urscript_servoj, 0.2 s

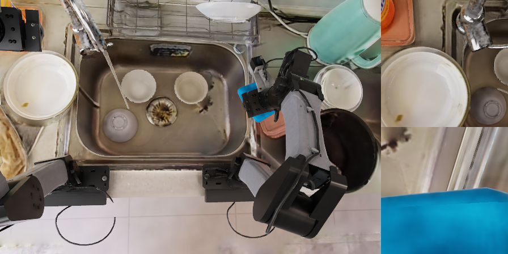R joints -20 71 41 -49 -4 -36, 212 -287 272, 18 2 -98, 29 -96 4, 70. L joints 12 77 99 -85 6 11, 273 270 518, 44 0 -90, -1 -100 0, 92. Camera -5 5 1049, 18 -12 -98, -2 -99 12
servoj([-0.3474, 1.2455, 0.7163, -0.8609, -0.0664, -0.6331]) # right
rq_move(60) # right
servoj([0.2036, 1.3463, 1.7231, -1.4895, 0.1075, 0.1851]) # left
rq_move(0) # left

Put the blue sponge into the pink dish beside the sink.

servoj([-0.5388, 1.3436, 0.7855, -0.8911, -0.1538, -0.8736]) # right
rq_move(173) # right
